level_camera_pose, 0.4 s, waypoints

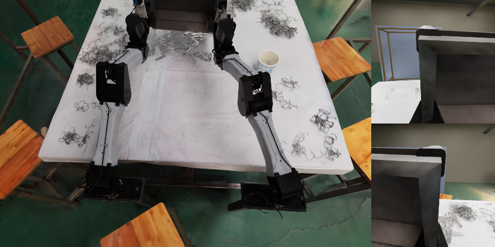R 126 519 811, 0 -21 98, 100 -1 0, 11. L -184 506 841, 13 -23 97, 99 3 -12, 11. Camera 728, -3 89 45, 100 3 0
R531630453500479598600499500011 L454627460513477597599503488011

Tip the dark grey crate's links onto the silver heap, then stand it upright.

R530615440500517599600501500000 L452616449514518597599500486000
